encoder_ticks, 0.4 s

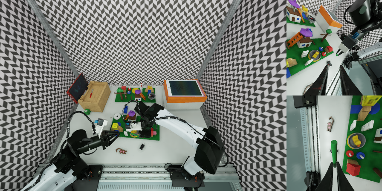R joints 46 94 78 -66 -22 -41, 172 -31 148, -20 34 -92, 98 1 -21, 7. L joints -34 27 19 -9 26 -33, 163 100 203, 44 -85 -27, -58 -51 64, 26. Camera -47 -54 795, 64 1 -77, 0 -100 -1
2568,3114,2930,1292,1794,1579,7,1660,2358,2262,1950,2349,1677,26

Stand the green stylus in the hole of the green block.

2564,3114,2948,1302,1768,1593,0,1618,2401,2235,2046,2346,1630,26
